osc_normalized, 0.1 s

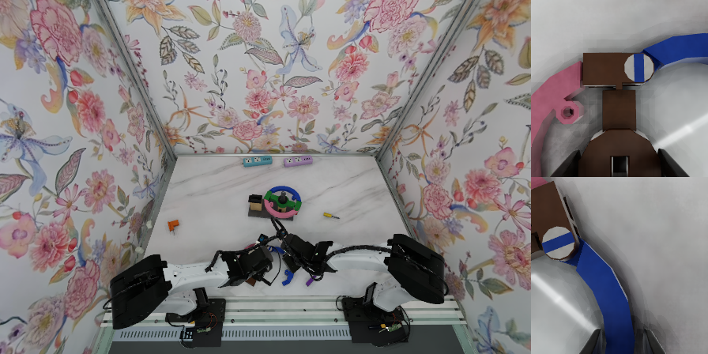R 185 -27 17, 37 31 -87, 64 -77 0, 29. L 158 93 21, 44 -26 -86, -47 -88 2, 54. Camera -128 70 892, 63 -1 -77, -1 -100 0

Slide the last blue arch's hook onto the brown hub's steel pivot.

[-0.002, 0.001, 0.001, 0.000, 0.000, 0.000, 0.37, -0.009, 0.011, -0.013, 0.016, 0.010, -0.001, -0.95]
